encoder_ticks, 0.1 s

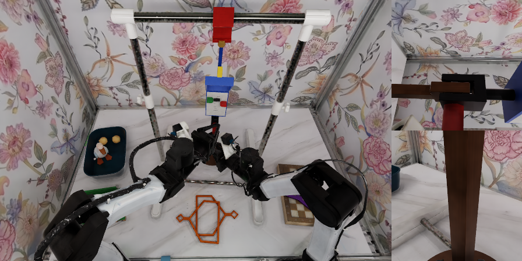R joints 35 107 42 56 -6 -1, 396 -11 150, 76 64 -14, 65 -76 -1, 25. L joints -43 86 51 34 -6 -91, 357 -8 296, 80 -60 -1, 1 -1 100, 33. Camera -129 59 887, 64 0 -77, -1 -100 0
2445,3264,2527,2690,1985,2041,25,1557,3025,2626,2430,1975,1013,33

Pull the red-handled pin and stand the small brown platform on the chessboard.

2445,3265,2528,2690,1986,2042,22,1557,3025,2626,2430,1975,1013,28
